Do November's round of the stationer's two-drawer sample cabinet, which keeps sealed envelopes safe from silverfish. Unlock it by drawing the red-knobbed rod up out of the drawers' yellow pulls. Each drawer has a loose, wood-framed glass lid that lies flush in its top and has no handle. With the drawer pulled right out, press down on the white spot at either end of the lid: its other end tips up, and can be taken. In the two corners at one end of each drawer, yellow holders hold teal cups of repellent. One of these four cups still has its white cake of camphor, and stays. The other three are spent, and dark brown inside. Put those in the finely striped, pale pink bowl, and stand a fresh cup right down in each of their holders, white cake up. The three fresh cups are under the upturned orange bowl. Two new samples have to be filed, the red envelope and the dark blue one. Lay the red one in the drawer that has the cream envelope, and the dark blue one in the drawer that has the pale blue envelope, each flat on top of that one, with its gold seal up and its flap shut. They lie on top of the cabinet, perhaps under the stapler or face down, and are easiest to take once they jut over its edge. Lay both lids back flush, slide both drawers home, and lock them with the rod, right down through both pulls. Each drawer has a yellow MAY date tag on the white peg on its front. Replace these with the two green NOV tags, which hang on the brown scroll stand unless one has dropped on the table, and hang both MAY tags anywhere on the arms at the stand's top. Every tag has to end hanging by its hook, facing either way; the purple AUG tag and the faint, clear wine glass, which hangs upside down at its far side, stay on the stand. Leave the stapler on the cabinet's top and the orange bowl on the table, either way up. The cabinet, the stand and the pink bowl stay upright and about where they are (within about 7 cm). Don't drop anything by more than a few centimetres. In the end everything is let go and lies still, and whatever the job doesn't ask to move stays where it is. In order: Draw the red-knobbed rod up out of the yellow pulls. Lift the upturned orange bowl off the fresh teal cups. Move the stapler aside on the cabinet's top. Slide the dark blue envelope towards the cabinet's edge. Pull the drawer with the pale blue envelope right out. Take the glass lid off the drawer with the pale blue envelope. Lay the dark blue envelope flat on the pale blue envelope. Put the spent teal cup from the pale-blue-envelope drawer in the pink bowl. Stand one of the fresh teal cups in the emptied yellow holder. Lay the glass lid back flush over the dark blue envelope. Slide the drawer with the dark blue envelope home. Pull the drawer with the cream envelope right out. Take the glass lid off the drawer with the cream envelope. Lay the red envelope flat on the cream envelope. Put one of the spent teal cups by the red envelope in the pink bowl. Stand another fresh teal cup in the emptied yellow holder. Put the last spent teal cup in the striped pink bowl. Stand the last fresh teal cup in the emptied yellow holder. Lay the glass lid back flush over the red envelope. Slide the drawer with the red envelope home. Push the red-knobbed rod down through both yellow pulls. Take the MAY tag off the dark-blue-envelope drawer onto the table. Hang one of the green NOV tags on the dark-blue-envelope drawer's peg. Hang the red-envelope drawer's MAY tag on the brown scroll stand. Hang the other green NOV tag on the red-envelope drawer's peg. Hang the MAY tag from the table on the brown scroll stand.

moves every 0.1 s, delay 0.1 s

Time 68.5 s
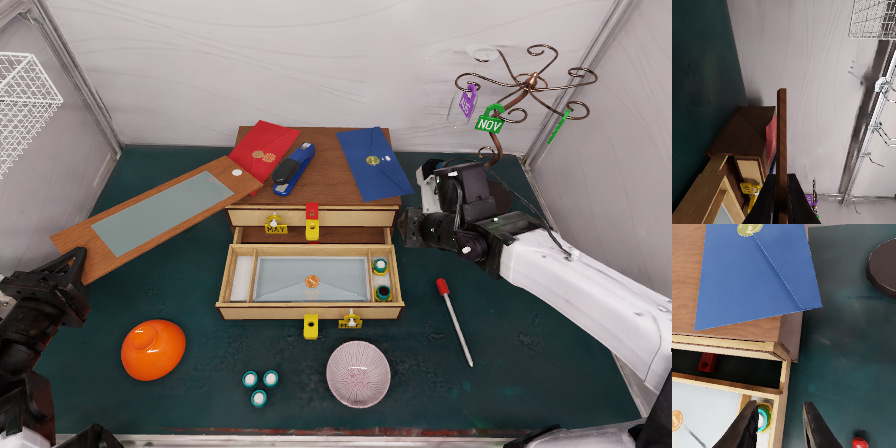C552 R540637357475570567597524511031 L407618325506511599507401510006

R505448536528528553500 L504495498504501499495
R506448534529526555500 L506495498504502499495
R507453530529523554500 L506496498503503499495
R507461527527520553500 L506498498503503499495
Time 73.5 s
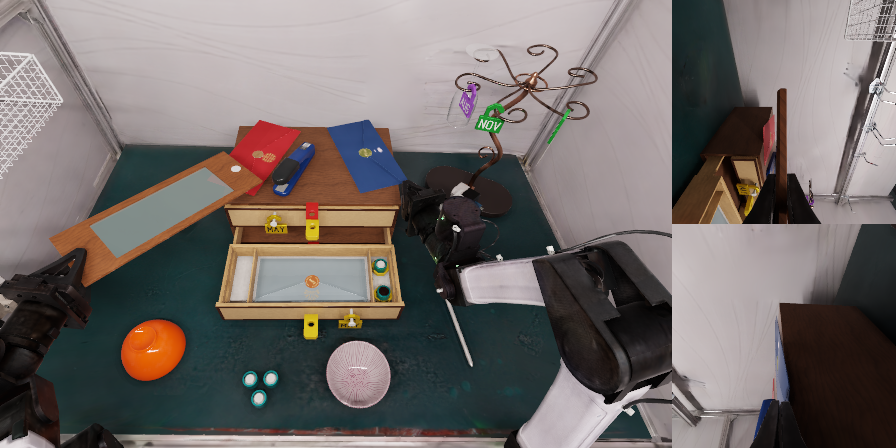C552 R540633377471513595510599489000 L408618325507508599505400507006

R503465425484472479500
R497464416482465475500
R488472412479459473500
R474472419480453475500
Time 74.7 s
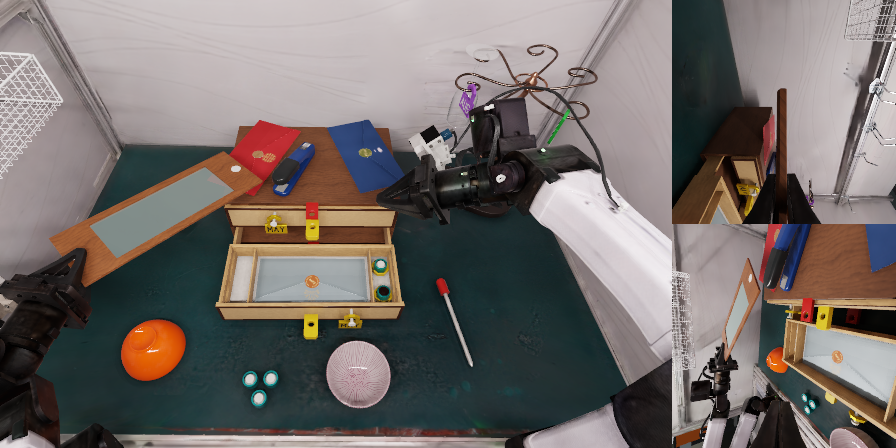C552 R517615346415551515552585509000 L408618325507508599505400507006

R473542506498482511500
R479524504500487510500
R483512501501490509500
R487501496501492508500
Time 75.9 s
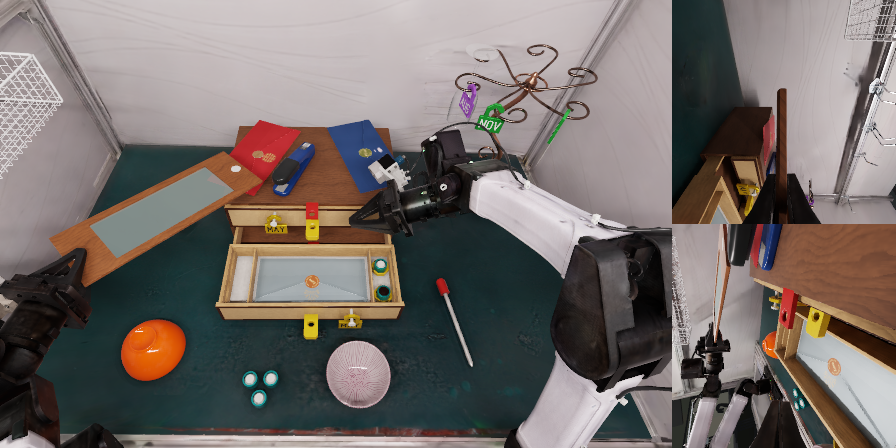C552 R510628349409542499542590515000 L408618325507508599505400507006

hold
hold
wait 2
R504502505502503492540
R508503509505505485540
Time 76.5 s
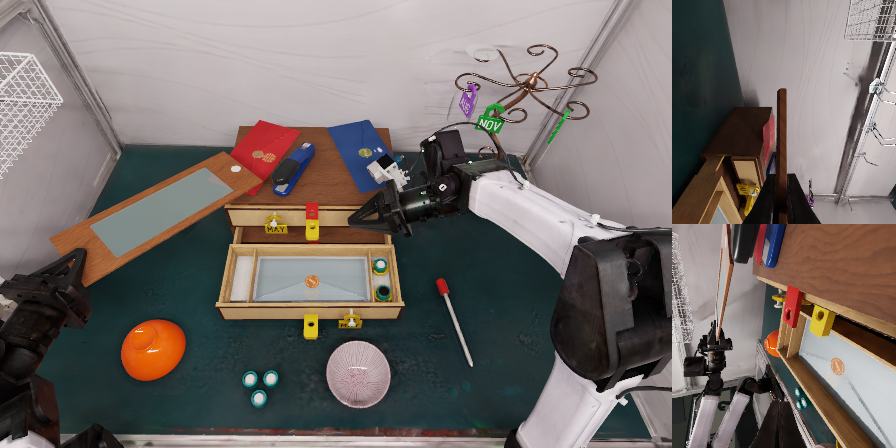C552 R510628349409542498542590515014 L408618325507508599505400507006

R509494526515508475529
R509487540523510468505
R509486559529513463500
R512493570531515460500
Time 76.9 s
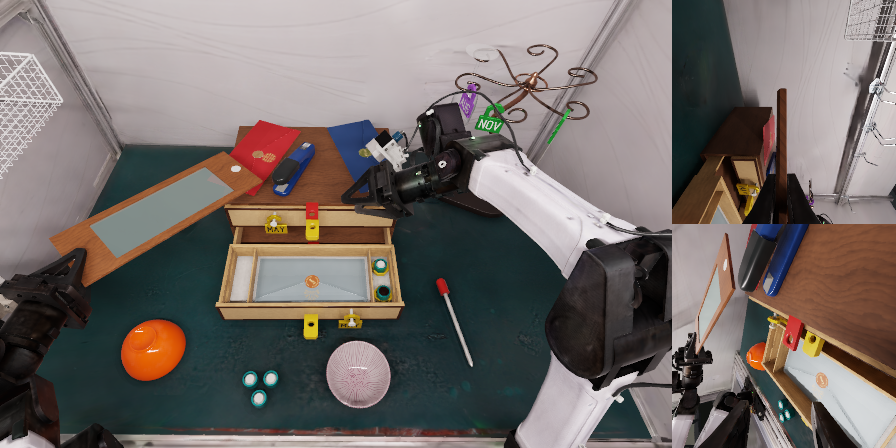C552 R509619360421559515561573531043 L408618325507508599505400507006

R516508580530519459500
R520517586530522458500
R520523583529523460500
R519522579530524461500
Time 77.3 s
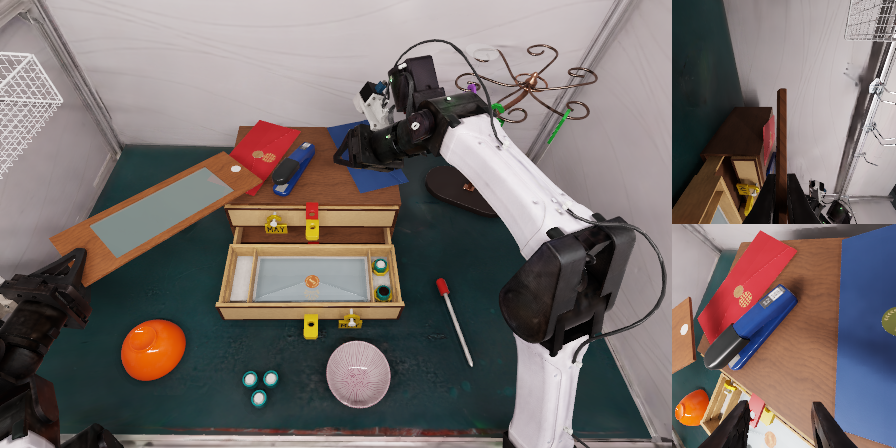C552 R508620385449572546585536538043 L408618325507508599505400507006

R518521562526522467500
R516516550524520472500
R515508535519516479500
R514500527516513485500
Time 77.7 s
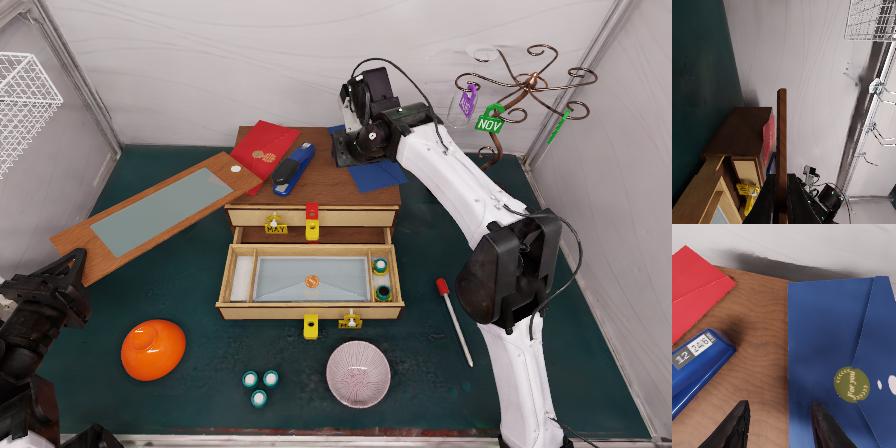C552 R509630398477573564595503530043 L408618325507508599505400507006

R513495520512510491500
R512493515509508494500
R511495512507507496500
R509497509505506497500
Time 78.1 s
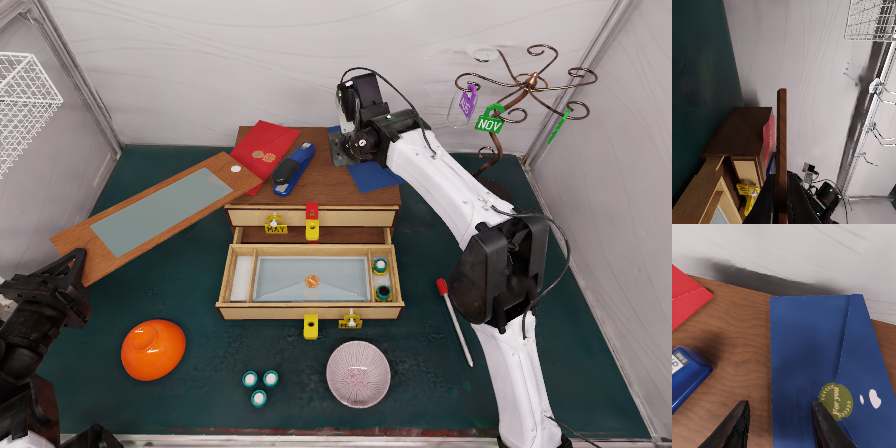C552 R510629401484570570596496526043 L408618325507508599505400507006

R508497508505505498500
R507498507504505498500
R506500506503504498500
R505500503502503499500
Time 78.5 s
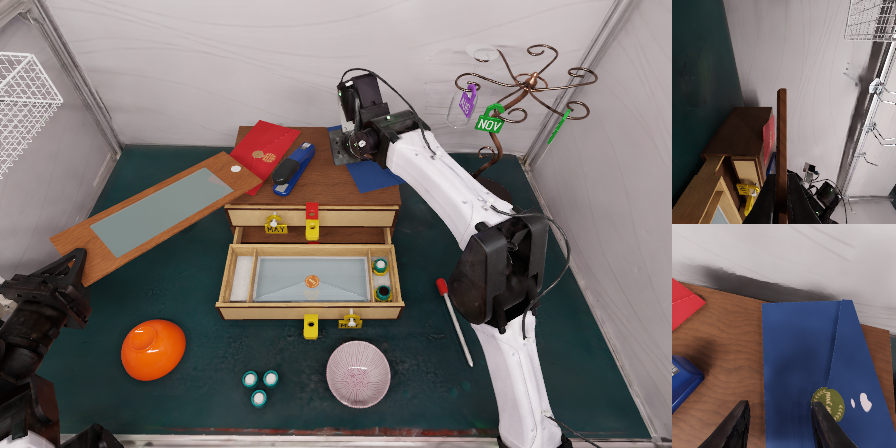C552 R511628402487568573597493523043 L408618325507508599505400507006

R503501502
R501502500
hold
R500498500
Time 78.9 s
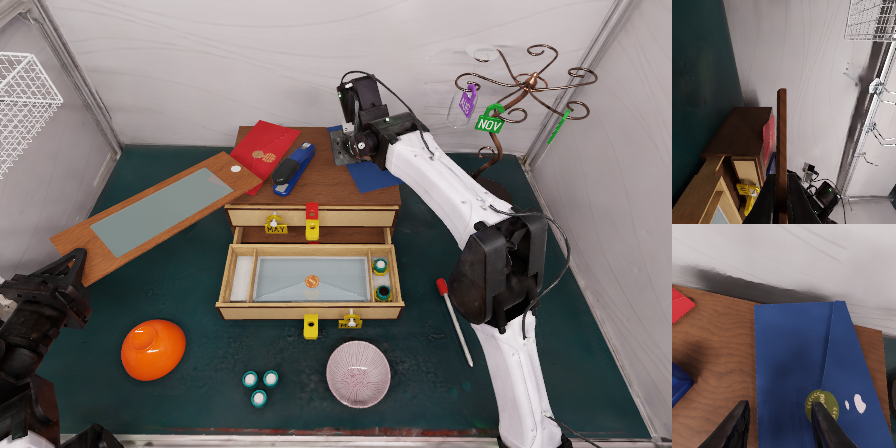C552 R512629403489567573597492522043 L408618325507508599505400507006

R500498499
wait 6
R498502501
R497506503
R496510503
R496515504
R497519502
R497519502
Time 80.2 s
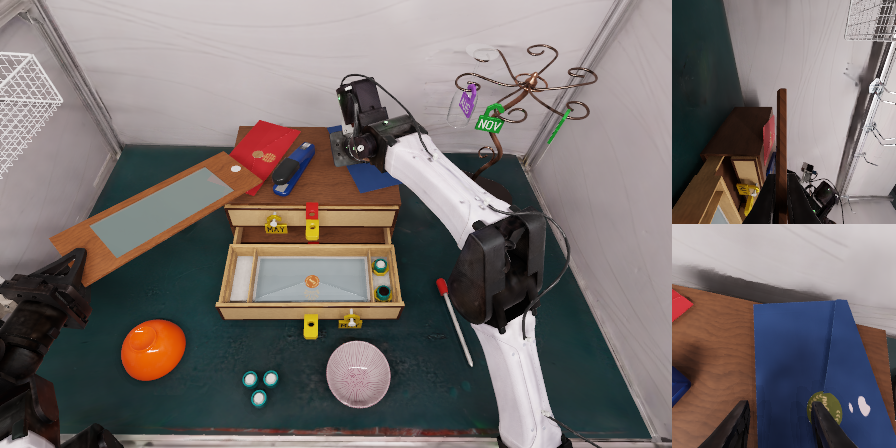C552 R512632403489567573597492521043 L408618325507508599505400507006

R496515502
R495510502501498501500
R506511499
R517511496
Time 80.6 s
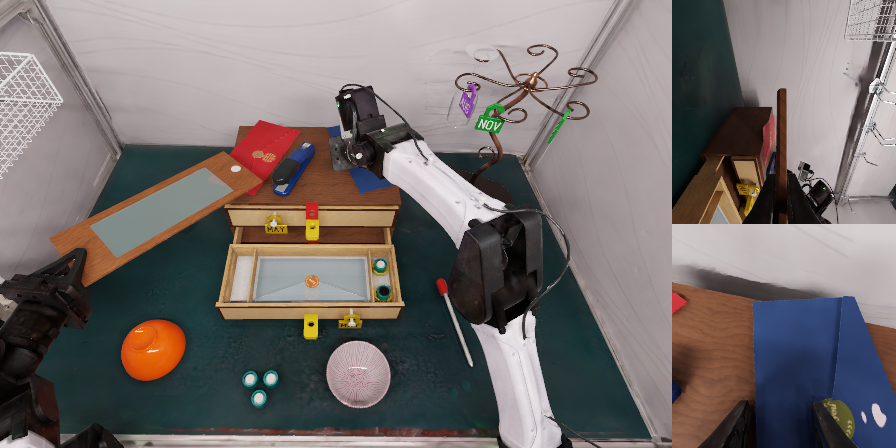C552 R511634405488564576598494521043 L408618325507508599505400507006

R526512493496499498500
R530513492494499496500
R526513494494500496500
R522513495494501496500
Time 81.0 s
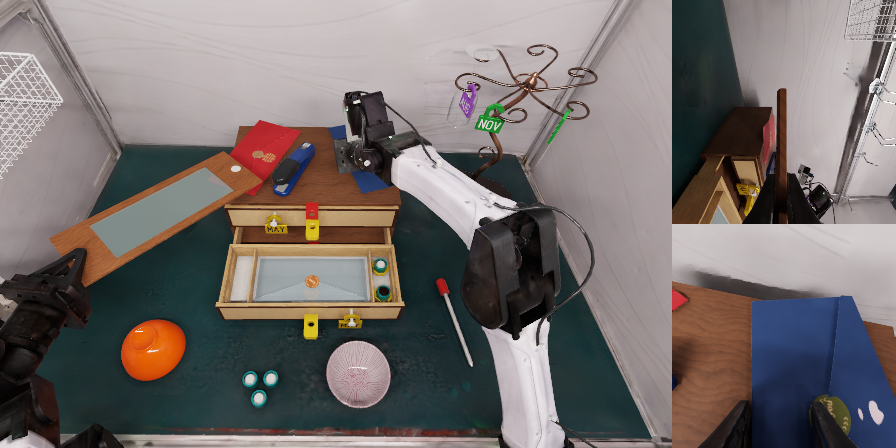C552 R514634404485563576597495523043 L408618325507508599505400507006

R517510494493501495500
R514507492492502494500
R511498494493502495500
R507489496494501495500
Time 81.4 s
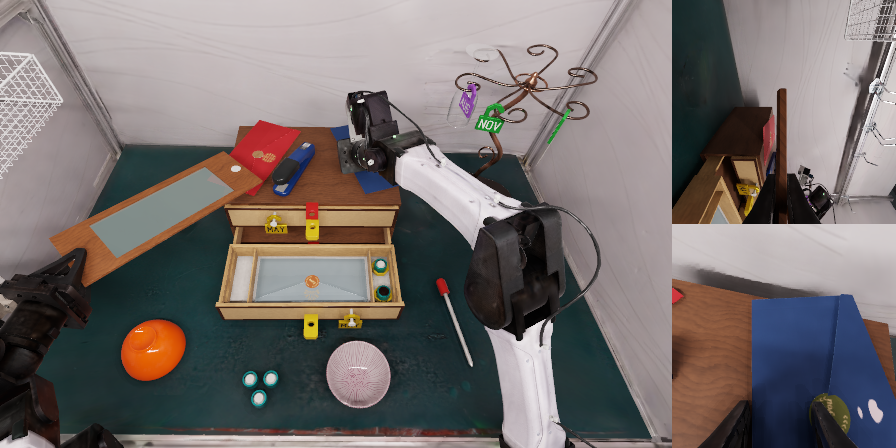C552 R515633402486566574597495523043 L408618325507508599505400507006

R507478496498501497500
R509475493500500498500
R522485477498500497500
R534482465498500497500
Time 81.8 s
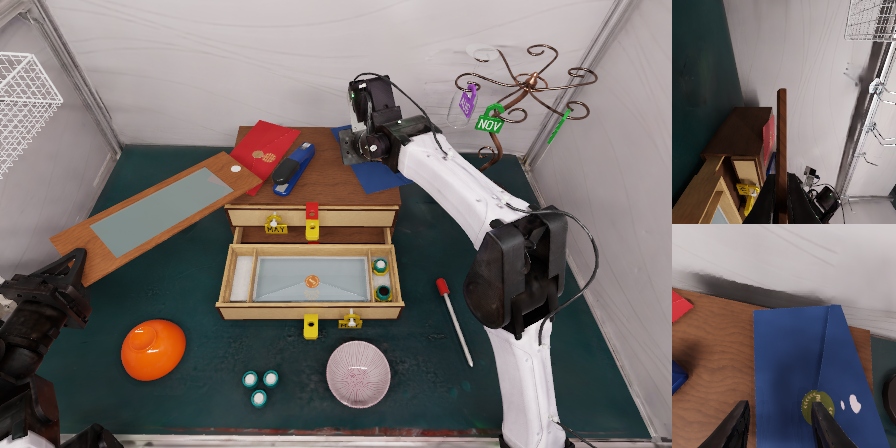C552 R516629401487567573597494523043 L408618325507508599505400507006

R540474460
R540464466504501501500
R529468478505500502500
R519478486504499501500
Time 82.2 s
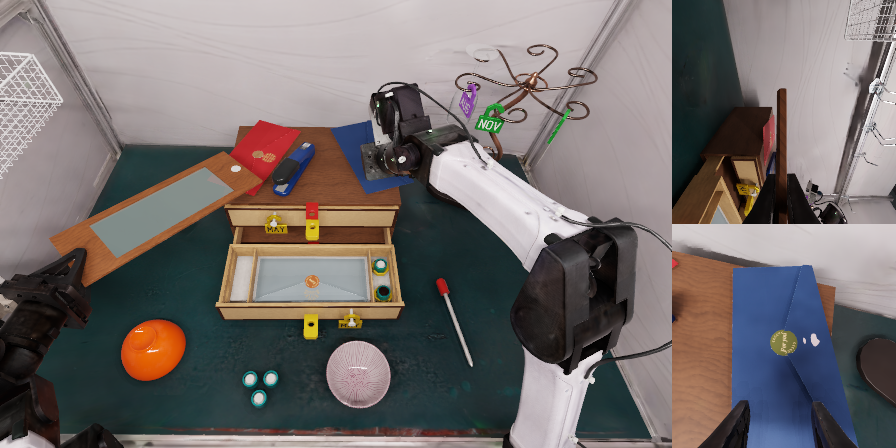C552 R529623387490569572598493521043 L408618325507508599505400507006

R509488495
R504495498
R503494500
R503492500
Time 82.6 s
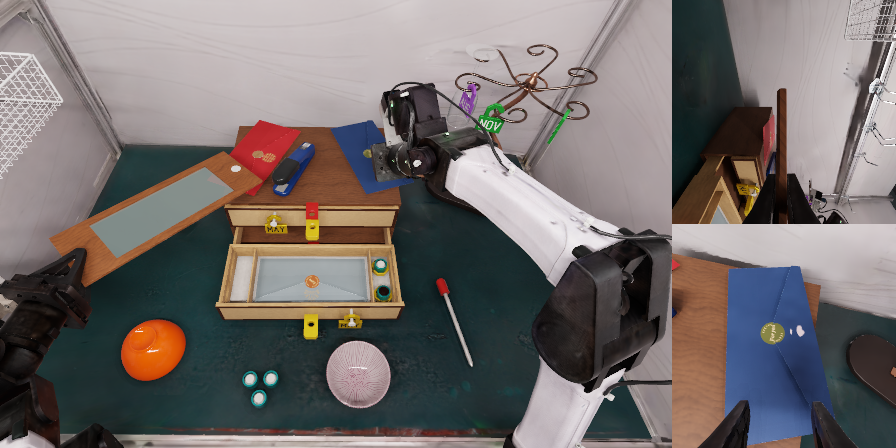C552 R530622385489568572597493522043 L408618325507508599505400507006

R504492501
R504492501
R503491500
R502492500
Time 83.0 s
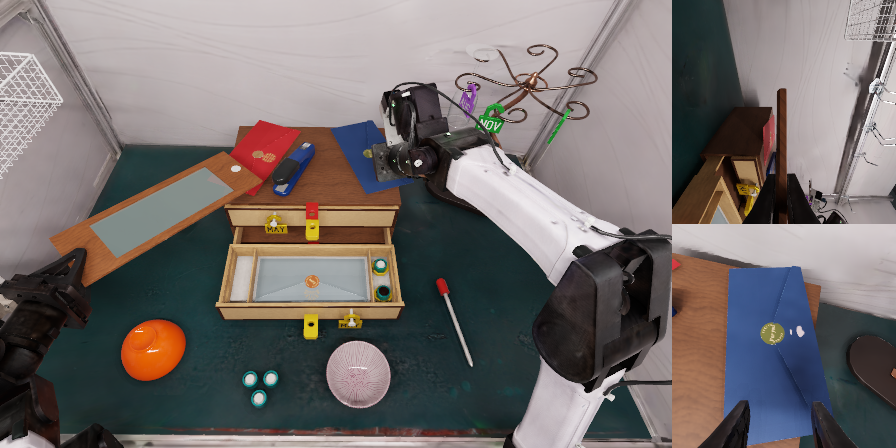C552 R531622386489568572597492522043 L408618325507508599505400507006

R501494499
R500498500
hold
R500502500
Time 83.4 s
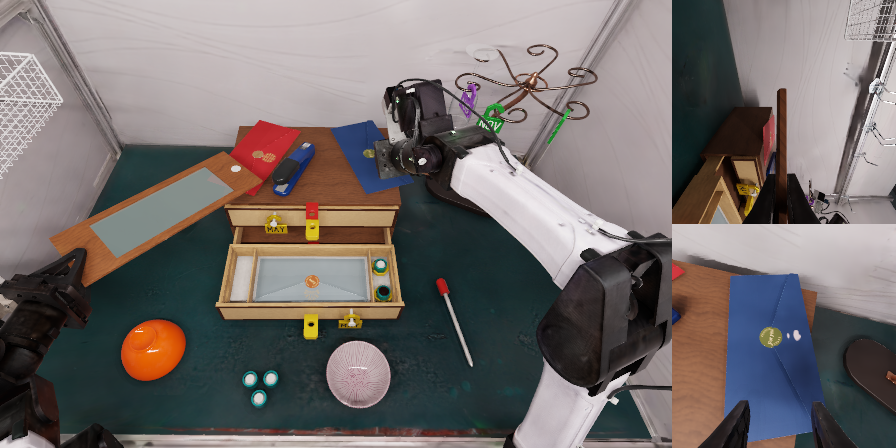C552 R531620386488567574597492522043 L408618325507508599505400507006

hold
hold
R500502500
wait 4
R499499502500501502500
R498497504502502504500
R499494501504505511492
R500493499506509518492
R508495485507514529492
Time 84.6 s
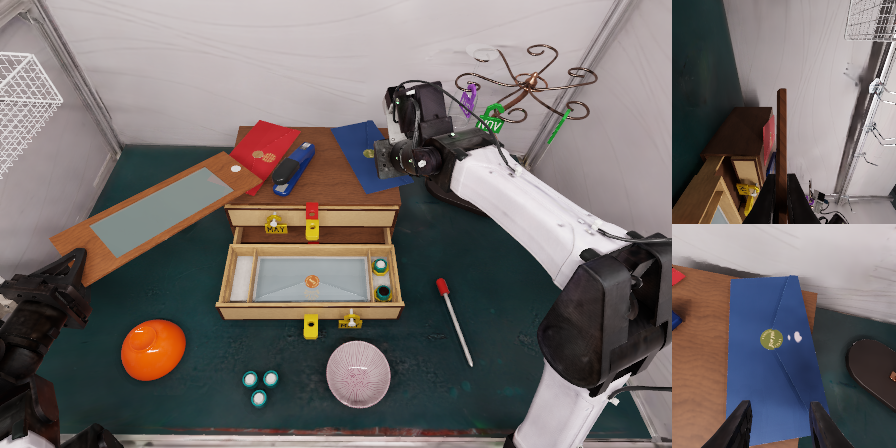C552 R531622385487566574598498519036 L408618325507508599505400507006

R513491477509518539500
R517489474510520547500
R516483480512521552500
R512482489513519555500
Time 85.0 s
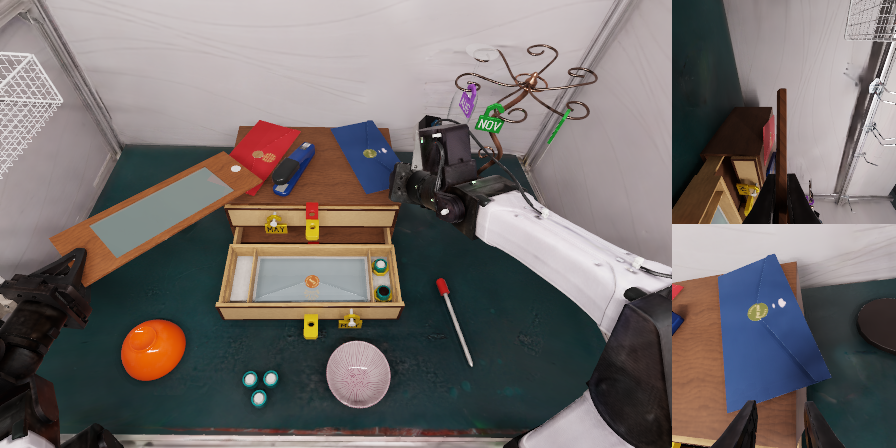C552 R538626373481557580595532500033 L408618325507508599505400507006

R510484493513517556500
R507484499512514557500
R506483503512513558500
R503486510511510556500
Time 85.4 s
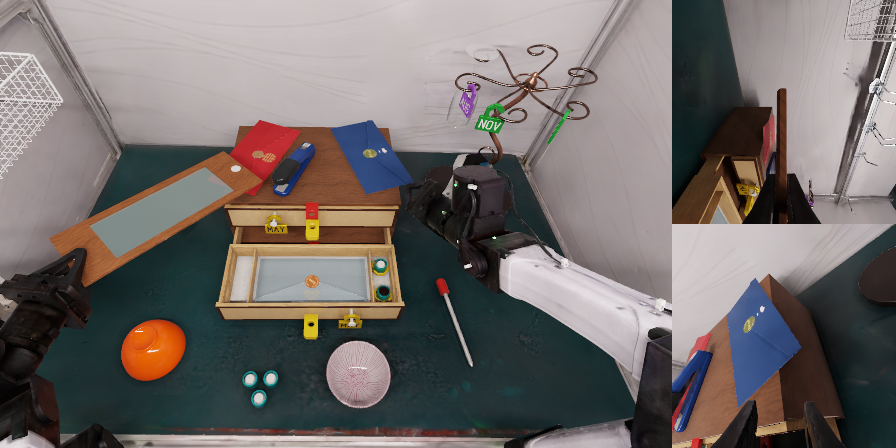C552 R544630369473540588565574487033 L408618325507508599505400507006

R502491515510508555500
R499502521507505548500
R497514522504503541500
R496510518503501531500
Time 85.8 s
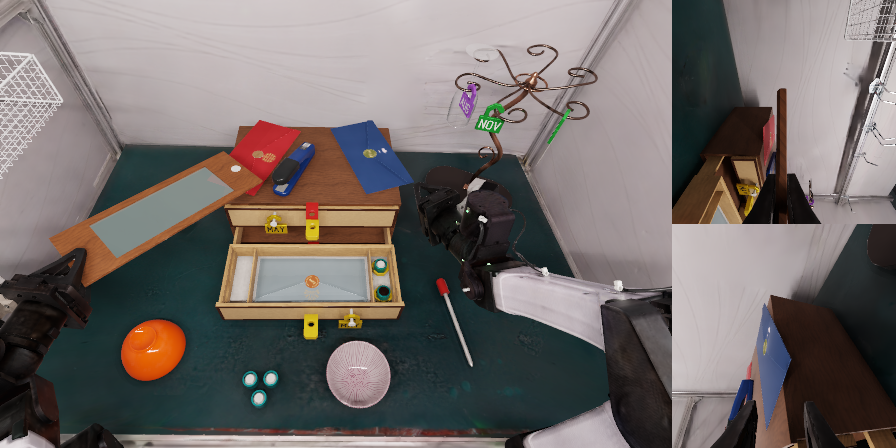C552 R545635374468522592524596485033 L408618325507508599505400507006

R496504514504501522500
R497495508504500514500
R497494505504500508500
R498497503502500504500
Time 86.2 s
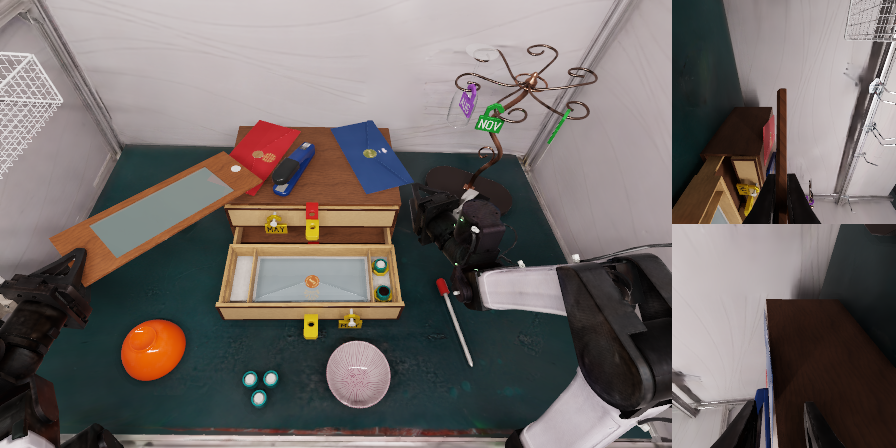C552 R544635377466514593506599487033 L408618325507508599505400507006

R499501503
R499503503
R499504503
R499504502
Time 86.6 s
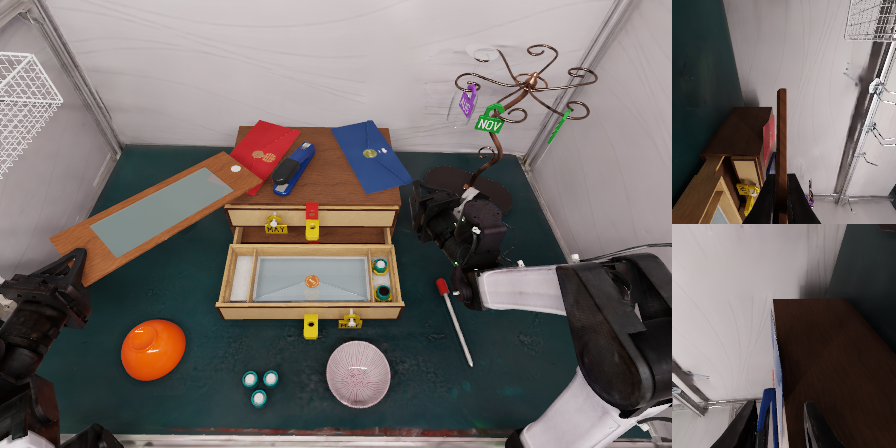C552 R544635377466513593505599488033 L408618325507508599505400507006

R499502502
hold
R499498501
R499498501
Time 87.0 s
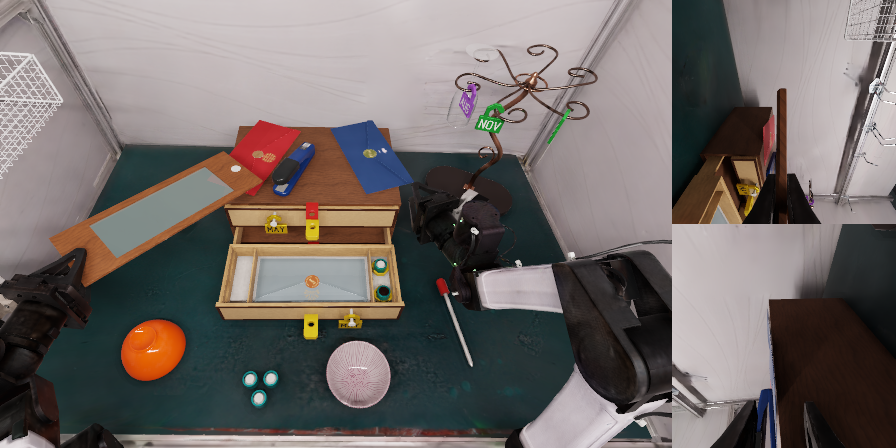C552 R544636377466513593505599488033 L408618325507508599505400507006

R499498501
hold
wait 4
R497502509
R493503517
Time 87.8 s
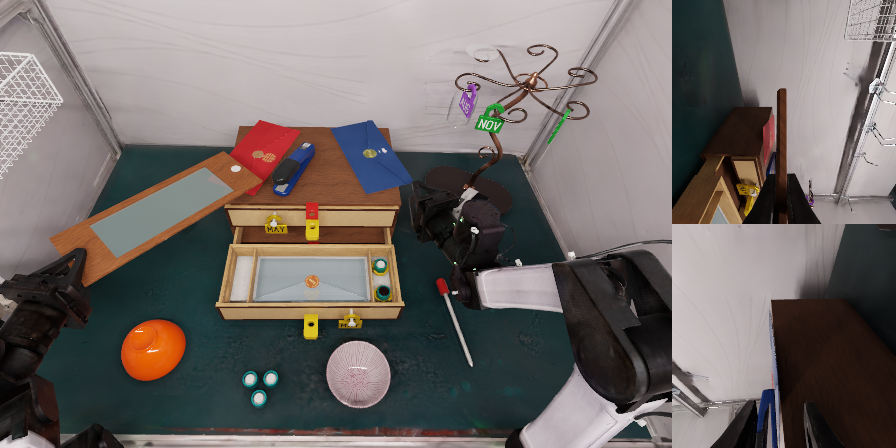C552 R544635378466513593505599488033 L408618325507508599505400507006

R490503523
R489503523
R489503518
R491505514498499499500
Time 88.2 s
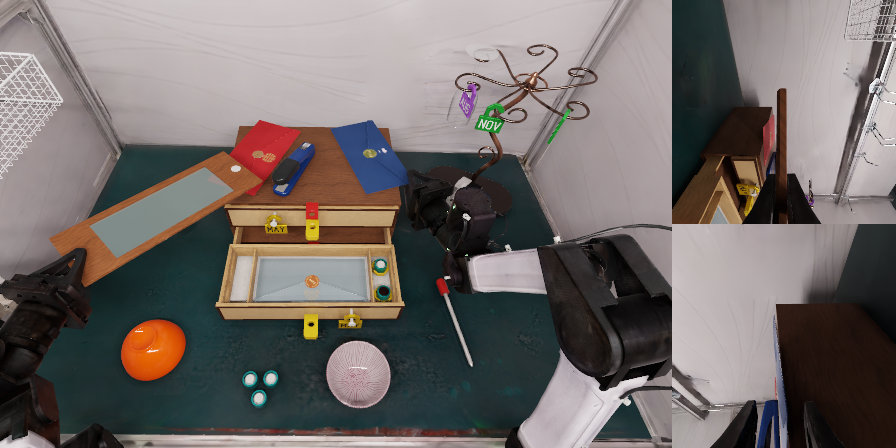C552 R541634386465510593504599491033 L408618325507508599505400507006

R495508507
R497510502497500499500
R497509499497500499492
R498507499497500499492
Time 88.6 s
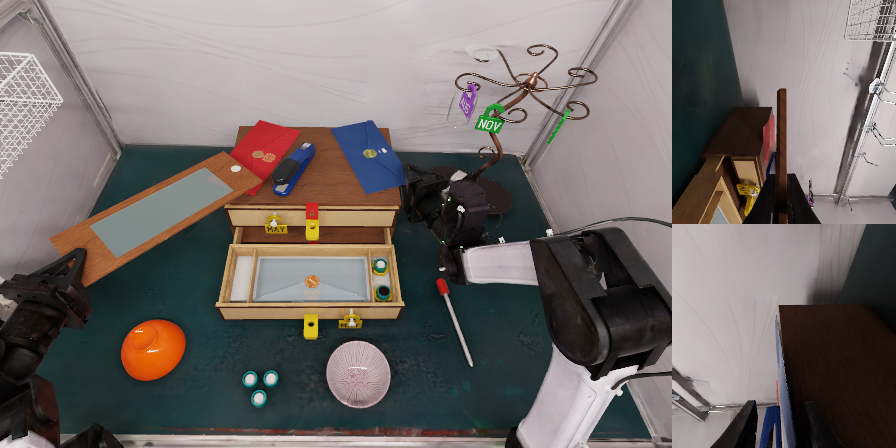C552 R541634388465510593504599491029 L408618325507508599505400507006

R498506499497500499484
R498506499497500499484
R498504499498500499487
R498501499499500499491
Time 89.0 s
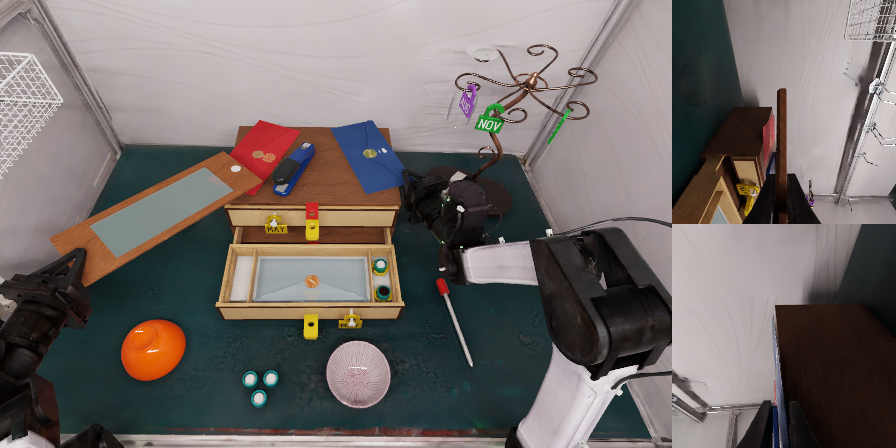C552 R541635388465512593504599489007 L408618325507508599505400507006

R498496499501500500494
R498496499501500500500
R498498497502500501500
R498496497504500502500
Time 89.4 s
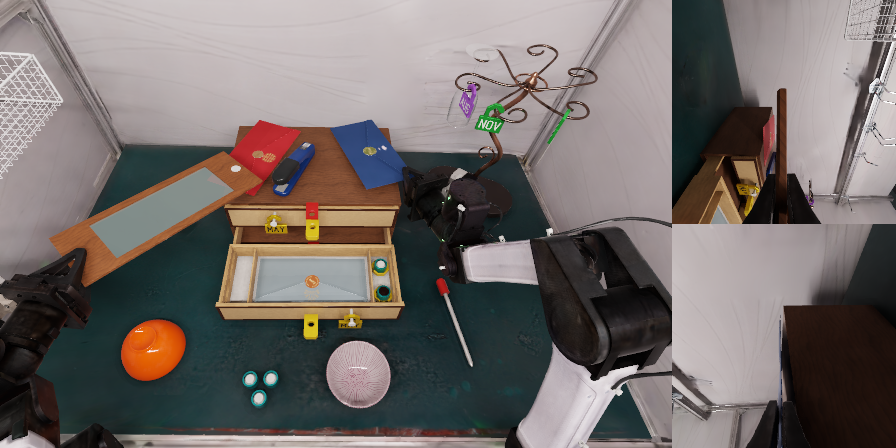C552 R540632389465508593504600493003 L408618325507508599505400507006

R498496493504499501500
R498497490502498501497
R499496475496494495497
R499491463492489490497
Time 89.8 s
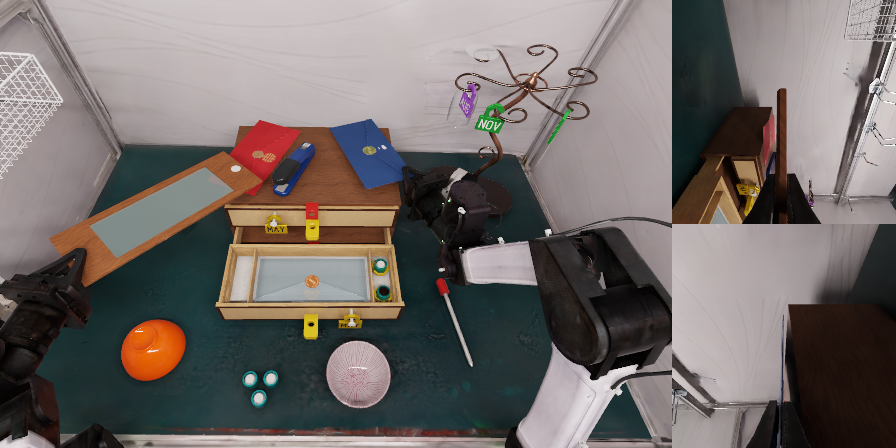C552 R540632388465507593503600494003 L408618325507508599505400507006

R503482439488481483497
R505480422485475477497
R504477413484470475497
R497478410483466474497
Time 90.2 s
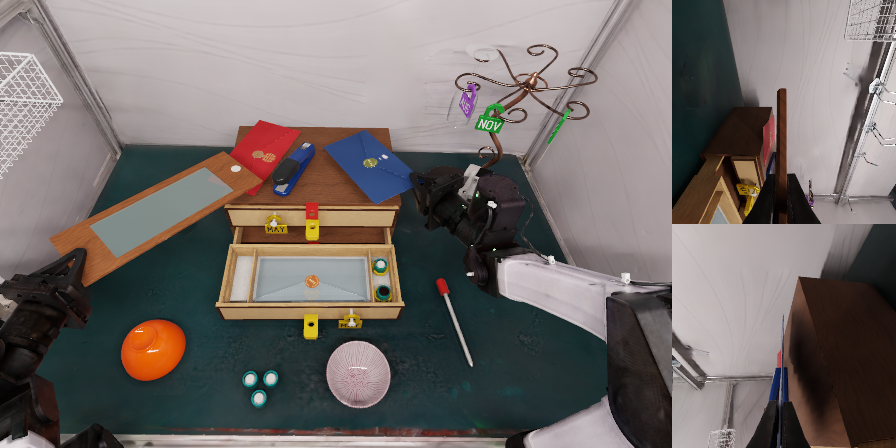C552 R542618369451519585522597491003 L408618325507508599505400507006

R483477413482460476497
R475471417483457478497
R463473428488453482497
R455478436491450486497
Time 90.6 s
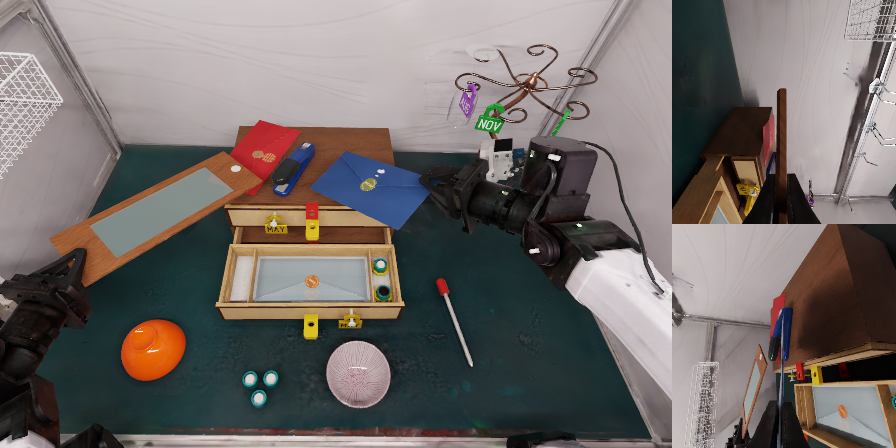C552 R536600350430538561546589498003 L408618325507508599505400507006

R447512458490451492497
R442541476489453497497
R450568491487461501497
R460571500489469504497
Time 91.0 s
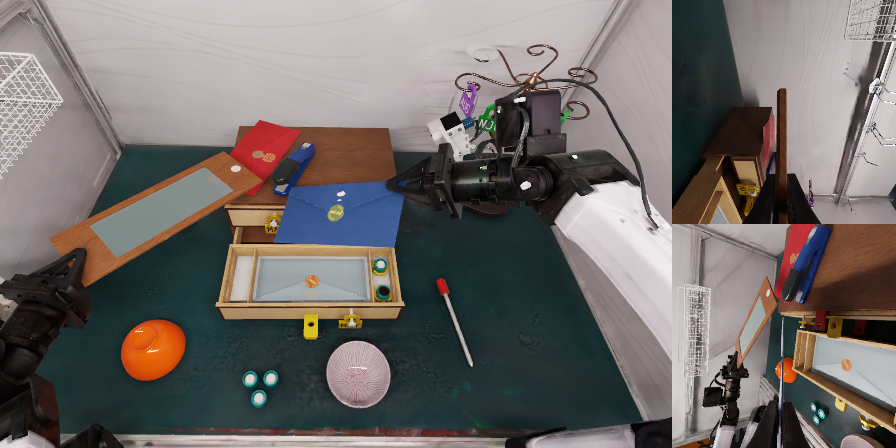C552 R519608345415548521550586511003 L408618325507508599505400507006

R472556504494478506497
R478541505498483508497
R484521504502488508497
R487510503503491508497
